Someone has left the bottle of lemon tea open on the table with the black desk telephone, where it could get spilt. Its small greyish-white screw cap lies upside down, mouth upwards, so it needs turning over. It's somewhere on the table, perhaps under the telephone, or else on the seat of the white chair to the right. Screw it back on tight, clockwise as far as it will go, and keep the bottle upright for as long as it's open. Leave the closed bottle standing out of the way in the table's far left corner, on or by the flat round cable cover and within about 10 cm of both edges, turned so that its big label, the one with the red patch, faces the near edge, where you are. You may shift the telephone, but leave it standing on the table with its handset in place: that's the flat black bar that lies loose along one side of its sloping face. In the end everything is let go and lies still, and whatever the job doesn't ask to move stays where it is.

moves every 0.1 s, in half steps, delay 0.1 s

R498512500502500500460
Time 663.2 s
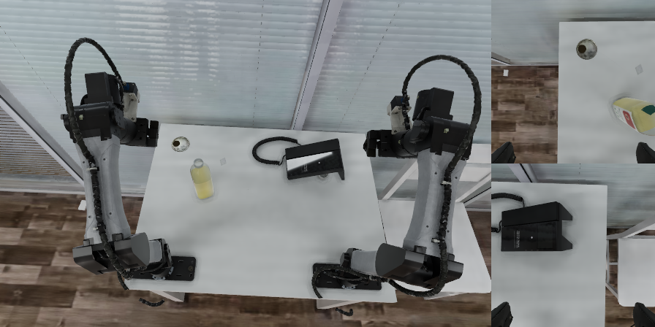C560 R592665359501588548600500498093 L430664365501588548600501496093

R498524500504500499460
R494550503508498501460
R493560505514498500460
R494544511518498499460
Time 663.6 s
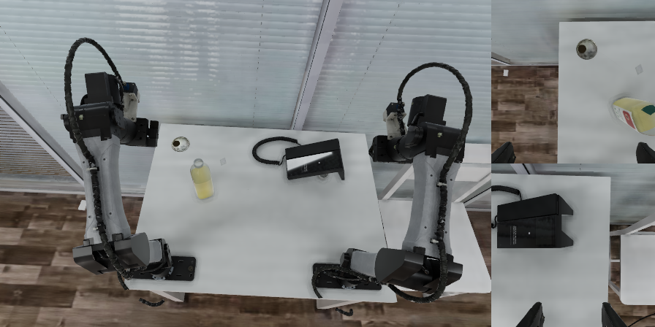C560 R591675357500589545600501497027 L430664365501587548600501496093

R493542519522498499479
R492546526526496498500
R487552522524496500500
R486554525524494500505
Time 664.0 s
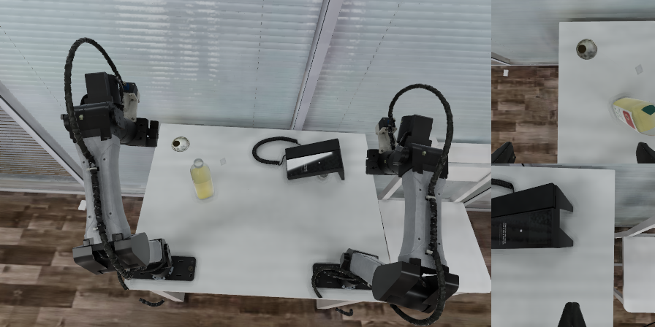C560 R591687356501587549600500498001 L430664365501587548600501496093

R485552531528494500505
R482558529529494502500
R482560529529494502500
R483558533529494502500
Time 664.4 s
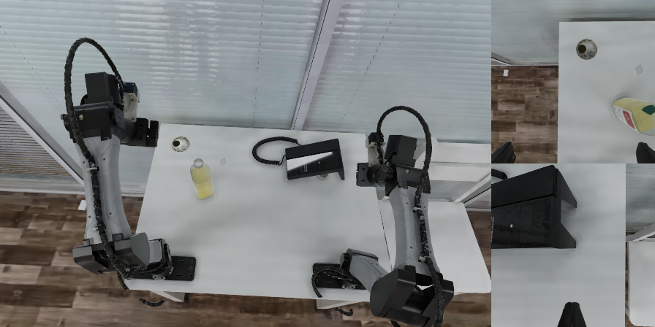C560 R589701357500584554600500500001 L430664365501587548600501496093

R483558535531494501500
R487530532527496502500
R487530532529496502500
R487532534531496501500
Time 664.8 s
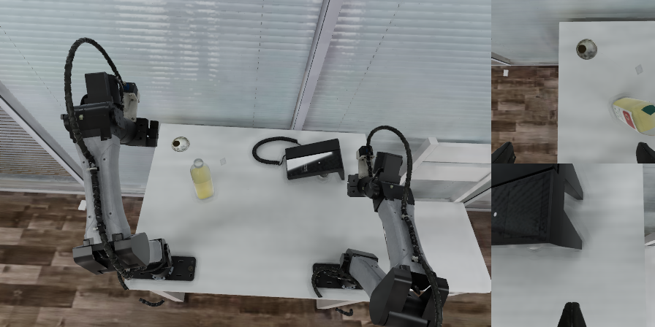C560 R588712358500581559600499501001 L430664365501587548600501496093

R482550529529494502500
R486528527523494502500
R489512534523496502500
R490508536523496502500
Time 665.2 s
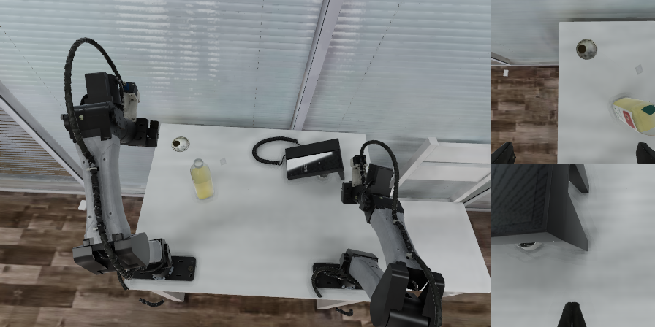C560 R587721359499577564600499503001 L430664365501587548600501496093

R488522528517496503500
R487524522513496504500
R489506522515496504500
R490500524514498502500
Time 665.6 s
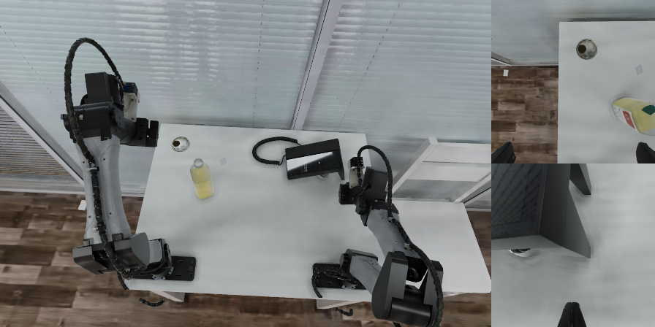C560 R587727360499575566600499503001 L430664365501587548600501496093

R489500522512498502500
R491506520509498503500
R492508515507498503500
R494508515507498503500
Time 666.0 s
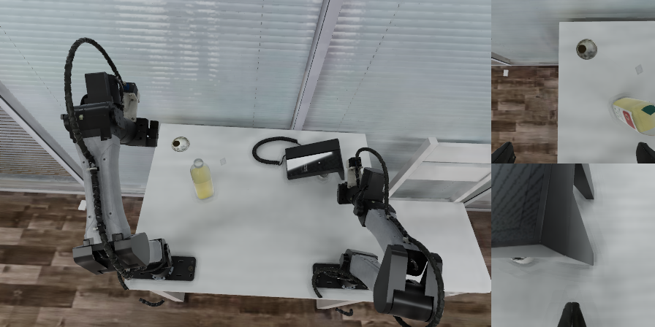C560 R586729362498574568600499504001 L430664365501587548600501496093

R494506513507498503500
R492504513507498503500
R492498511507498503500
R491496509507498503500
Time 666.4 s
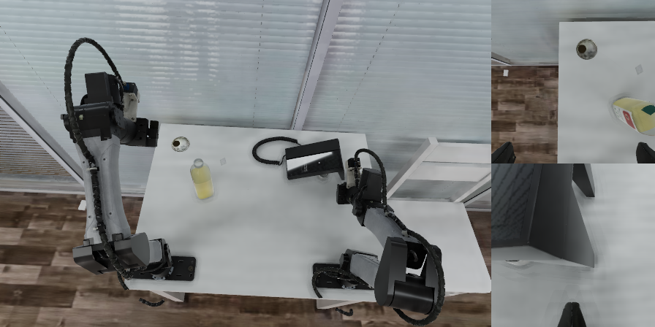C560 R587731363498573568600499504001 L430664365501587548600501496093

R491494507507498503500
R493496505
R493496505
R491496506
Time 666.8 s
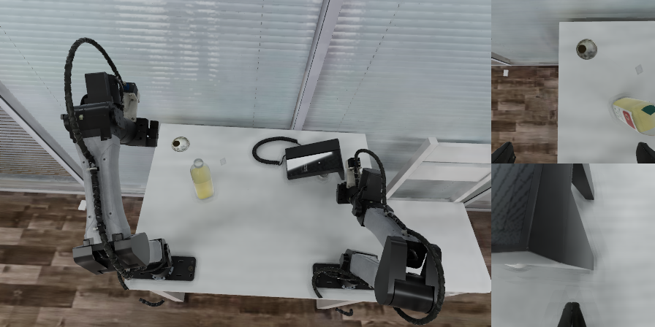C560 R587731363498572569600499504001 L430664365501587548600501496093

R491496506
R490496504
R490498504
R490498504
R491496506
R491496506
R493496505
R493496505
R491496506
R491496506
R491496506
R491496506
R491496506
R492496503
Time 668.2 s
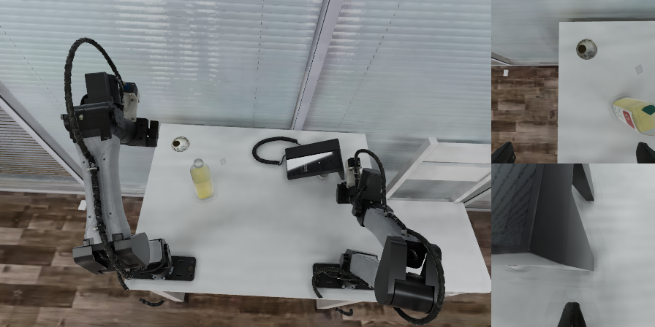C560 R586730364498572570600499504001 L430664365501587548600501496093

R494498501
hold
hold
hold
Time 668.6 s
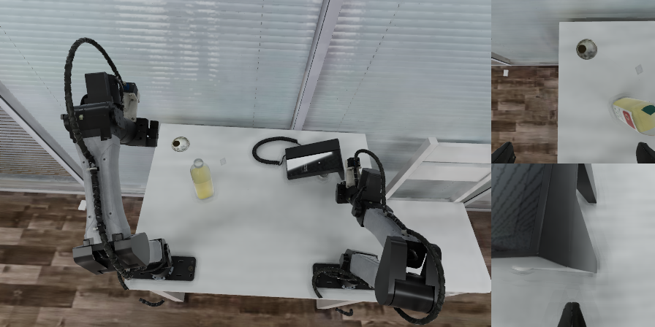C560 R586730364497571570600500505001 L430664365501587548600501496093

hold
R499498506
R500498512
R500498526
R502496540
R504482552506502499500
R507466560514502498500
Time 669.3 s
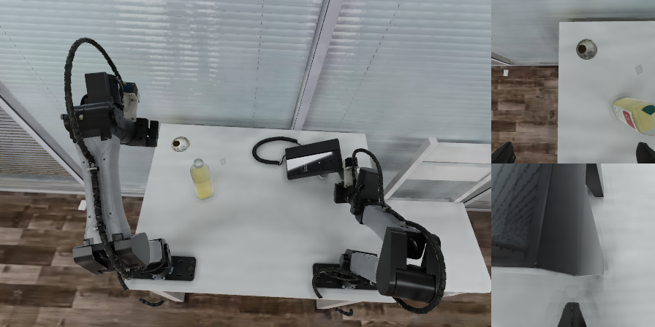C560 R585733366495574568600502505001 L430664365501587548600501496093

R507458560517502495500
R509458555517502495500
R507462556515502496500
R506460564517502495500
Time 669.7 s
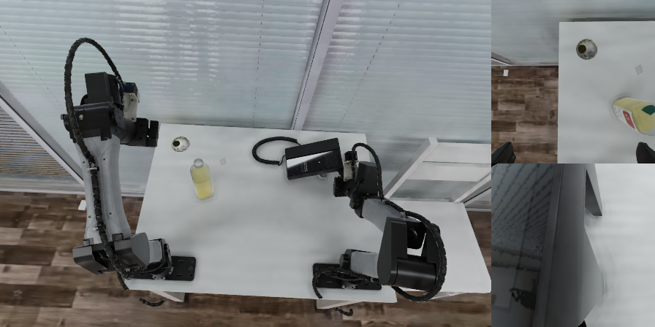C560 R585731371495571570600501505001 L430664365501587548600501496093

R505460570517502495500
R505462572515502496500
R505464572515502496500
R506464574515502496500
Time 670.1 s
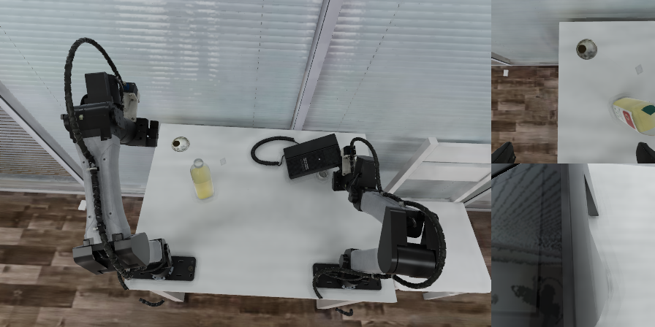C560 R584731376495571570600501506001 L430664365501587548600501496093

R506462574515502496500
R508460576515504496500
R509460569515504496500
R508462564515504496500
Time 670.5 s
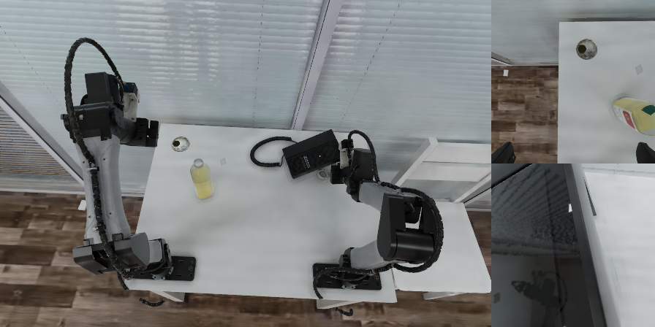C560 R584730383495571570600501506002 L430664365501587548600501496093

R510462535514502496500
R510458513512502496500
R509454478506500497500
R508450450500500498500
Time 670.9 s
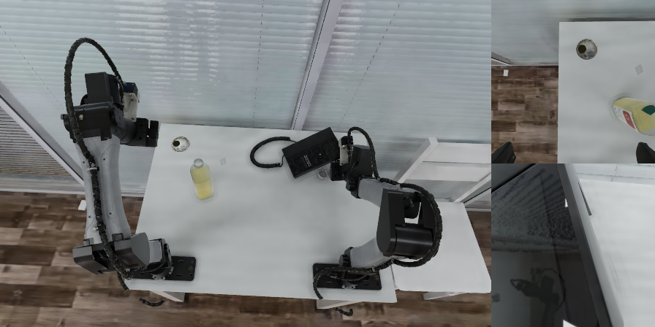C560 R584729383496570571600501505002 L430664365501587548600501496093

R510460446
R494482436483490497540
R485506430471482494540
R484512438471482494540
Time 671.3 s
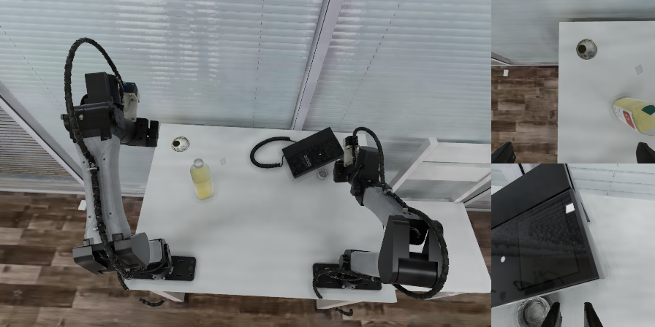C560 R582722376494570571600501508041 L430664365501587548600501496093

R478502449475478494525
R476494461479476493517
R471488470481474493500
R474484476485476494500
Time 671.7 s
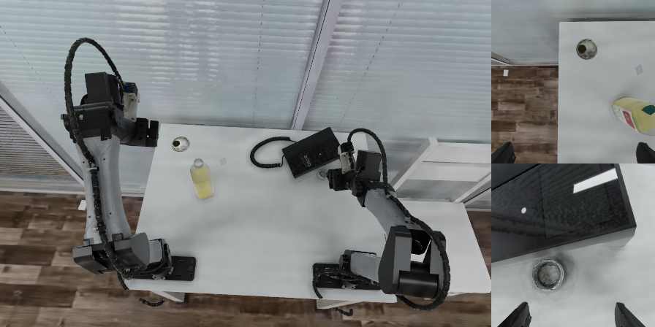C560 R579723369488578561598501518066 L430664365501587548600501496093

R477490481487480494500
R482494487489484496500
R482496491491484495500
R487496496491486495500
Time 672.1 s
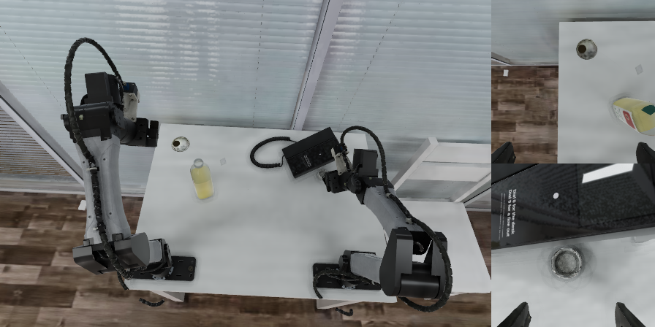C560 R575723367485582556597501525066 L430664365501587548600501496093

R490500502493490497500
R493506507495492497500
R497504507498494498500
R499498506
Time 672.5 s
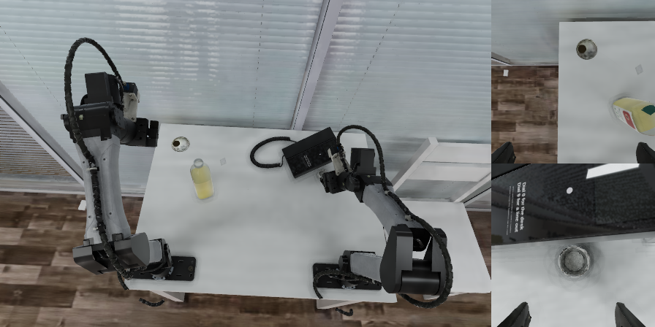C560 R574725367483583552596501528066 L430664365501587548600501496093

R499492508
R501492508
R501492508
R501492508
R501492506
R501492506
R501492506
R501492508
R501492508
R501492506
R501492508
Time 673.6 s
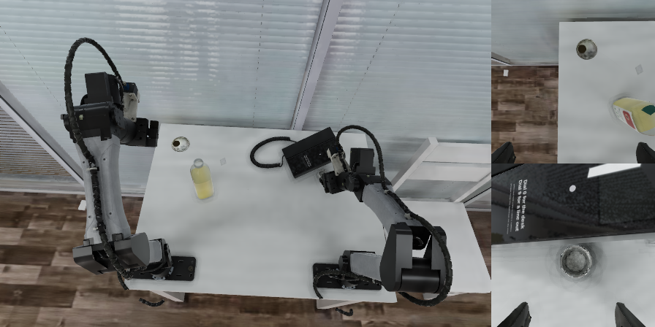C560 R574725367483583553596501529066 L430664365501587548600501496093

R501492506
R501492506
R501492508
R501494506
R501492506
R501492506
R501492506
R501492506
R501492506
R501494506
R501498504
hold
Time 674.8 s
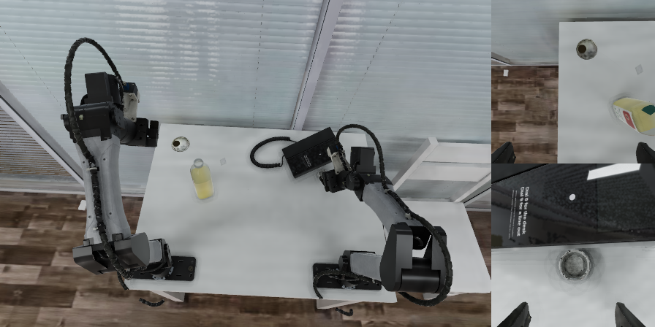C560 R574724368483583554595500530066 L430664365501587548600501496093

hold
hold
hold
R501510504
R499518508
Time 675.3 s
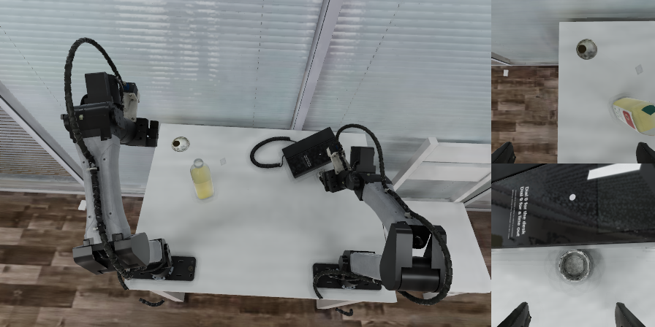C560 R574724368483583553595500530066 L430664365501587548600501496093

R495534519
R494540527
R494536527
R496532523
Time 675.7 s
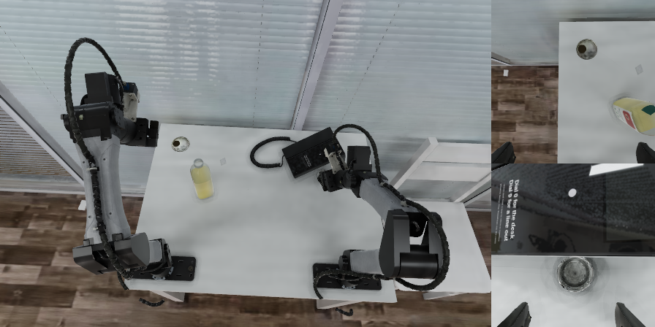C560 R573730371482584551595501531066 L430664365501587548600501496093

R495526521
R494528515
R497524509
R501522506
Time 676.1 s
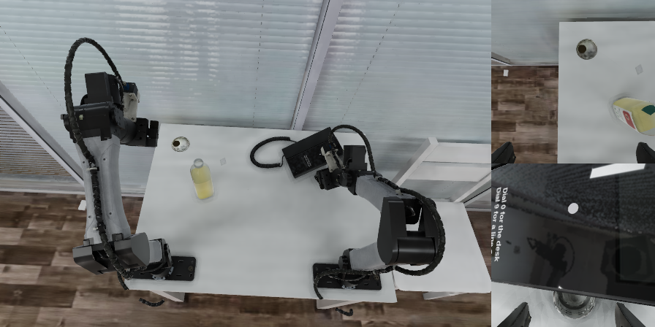C560 R572733375482583552595501532066 L430664365501587548600501496093

R501522504500506498500
R500526502498506498500
R500524500498506498500
R504522501500506498500
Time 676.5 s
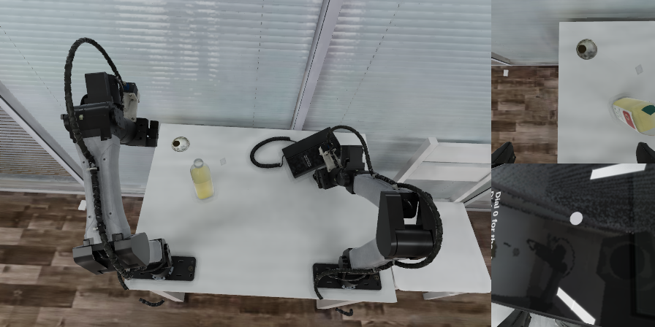C560 R571735376481583552595501533066 L430664365501587548600501496093

R505518503500506498500
R504516499500506498500
R504514497498506498500
R505510495500506498500
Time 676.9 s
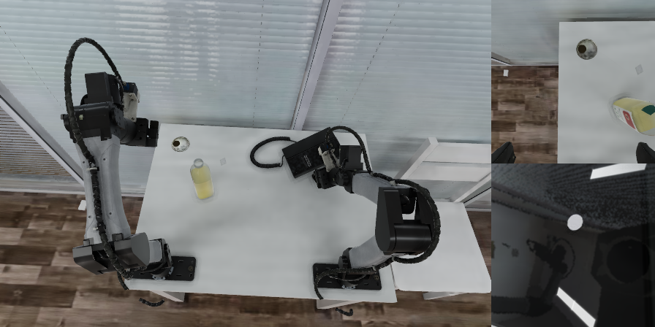C560 R571736377481583552595501532066 L430664365501587548600501496093

R505510495500506498500
R505510495500506498500
R505512493498506498500
R505512491498506498500
